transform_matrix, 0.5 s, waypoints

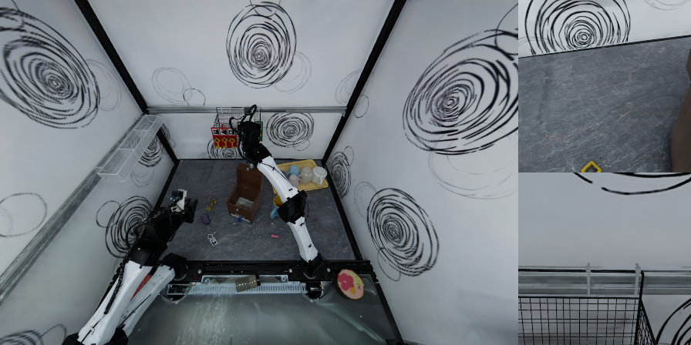R 574 -22 461, 100 -1 7, -1 -100 1, 9. L 238 236 261, 92 -24 -31, -25 -97 0, 30. Camera -121 -57 892, 64 -1 -77, -1 -100 1
right matrix: -0.068 -0.007 0.998 0.574 0.006 -1.000 -0.007 -0.022 0.998 0.005 0.068 0.461; gripper: 0.009
left matrix: 0.296 -0.255 0.921 0.238 -0.077 -0.967 -0.243 0.236 0.952 0.001 -0.305 0.261; gripper: 0.030

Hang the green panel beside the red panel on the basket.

right matrix: -0.083 0.002 0.997 0.589 0.002 -1.000 0.002 -0.018 0.997 0.002 0.083 0.447; gripper: 0.005
